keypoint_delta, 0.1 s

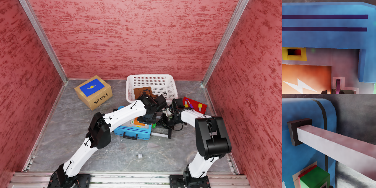R 113 820 438, -67 73 11, 72 68 -13, 0. L 41 787 444, -4 97 22, 98 7 -16, 10. Camera 882, 1 77 64, 100 -1 0

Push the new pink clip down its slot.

R500500500 L494473492534497506493499513
